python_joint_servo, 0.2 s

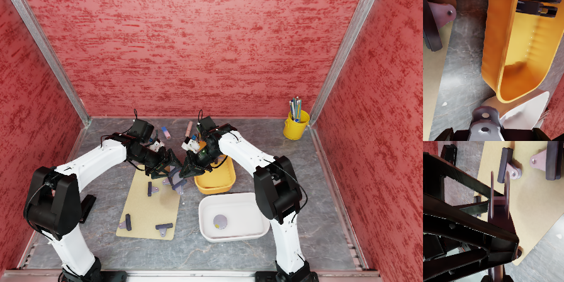R joints 31 120 101 -57 -47 18, 318 34 155, -24 71 -67, 24 -62 -75, 6. L joints -20 104 79 -43 35 -44, 351 76 139, 9 -64 -76, 26 -72 64, 58. Camera -128 -62 888, 63 0 -77, 0 -100 0
right.servo_j([0.550, 2.094, 1.771, -0.996, -0.827, 0.316])
right.gripper.move(0.006)
left.servo_j([-0.341, 1.812, 1.373, -0.750, 0.613, -0.768])
left.gripper.move(0.058)

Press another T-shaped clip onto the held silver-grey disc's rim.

right.servo_j([0.548, 2.098, 1.776, -0.969, -0.814, 0.364])
right.gripper.move(0.000)
left.servo_j([-0.348, 1.819, 1.387, -0.784, 0.628, -0.740])
left.gripper.move(0.017)
